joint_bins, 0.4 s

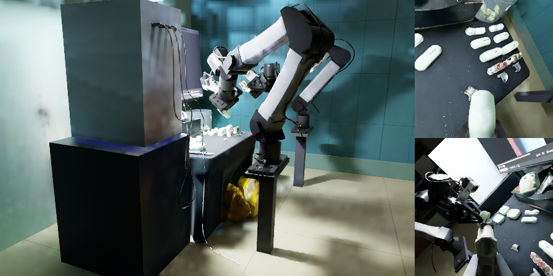R joints 5 51 10 38 -65 38, 209 -131 196, 34 94 -1, 71 -26 -66, 15. L joints -28 58 35 -22 26 -19, 218 112 129, 34 -68 -66, -46 -73 51, 20. Camera -209 1203 270, 40 -89 -21, -91 -41 0

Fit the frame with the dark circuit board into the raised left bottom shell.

128 128 128 128 128 128 30 145 108 96 190 168 80 26
